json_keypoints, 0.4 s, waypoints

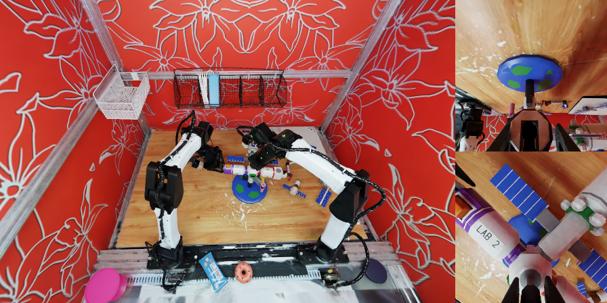R 325 -40 204, 31 24 -92, 61 -79 0, 26. L 345 104 158, -6 -53 -84, 99 -11 0, 44. Camera -148 96 863, 64 -2 -77, -3 -100 1
{"right": {"points": [288.3, -68.3, 314.2, 310.9, -21.3, 203.7, 339.0, -58.0, 203.5]}, "left": {"points": [351.9, 168.2, 259.0, 376.9, 100.6, 157.8, 313.0, 107.9, 157.6]}}

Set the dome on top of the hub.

{"right": {"points": [282.4, -72.2, 330.2, 303.9, -25.0, 219.6, 332.1, -61.6, 219.1]}, "left": {"points": [350.5, 179.7, 272.3, 374.1, 114.1, 169.5, 310.2, 121.3, 170.3]}}
